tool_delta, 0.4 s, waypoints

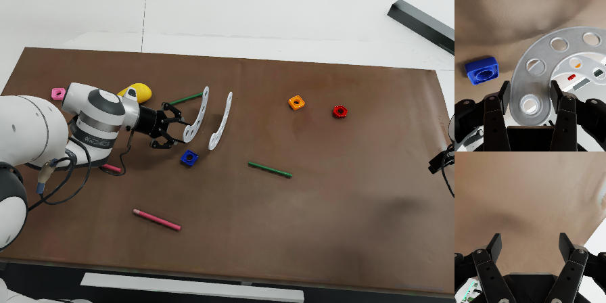R 584 771 388, 0 100 0, 93 0 37, 76. L -124 854 538, 78 62 8, 29 -47 83, 53. Camera 929, 1 87 48, 100 -1 0

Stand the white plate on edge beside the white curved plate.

R500500500500500500501 L500501501500500500466
